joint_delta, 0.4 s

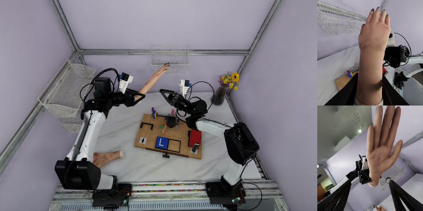R joints 31 104 66 73 -36 67, 370 32 391, 27 84 46, 77 9 -63, 80. L joints -2 83 85 -31 57 0, 368 148 375, 44 -86 -26, -76 -51 41, 47. Camera -119 71 883, 63 -2 -77, -2 -100 1

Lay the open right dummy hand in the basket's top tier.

R445344381282441381501 L574500606324436660455
